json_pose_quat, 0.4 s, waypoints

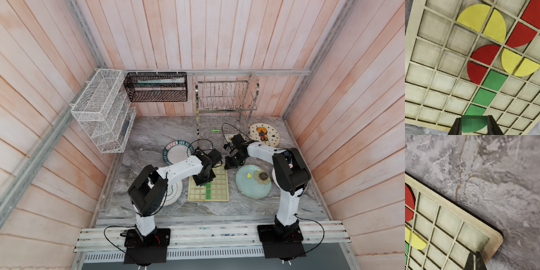R 335 -92 19, -2 46 -89, 31 -84 -44, 2. L 237 38 62, 6 -8 -100, 38 -92 9, 23. Camera -107 68 892, 62 -3 -78, -3 -100 1
{"right": {"position": [0.335, -0.092, 0.019], "rotation": [0.233, -0.960, -0.154, -0.029], "gripper": 0.002}, "left": {"position": [0.237, 0.038, 0.062], "rotation": [0.043, 0.979, 0.196, 0.020], "gripper": 0.023}}

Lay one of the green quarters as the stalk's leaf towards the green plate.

{"right": {"position": [0.326, -0.106, -0.003], "rotation": [0.192, -0.970, -0.147, -0.005], "gripper": 0.001}, "left": {"position": [0.241, -0.018, 0.039], "rotation": [0.033, 0.997, -0.038, 0.058], "gripper": 0.012}}
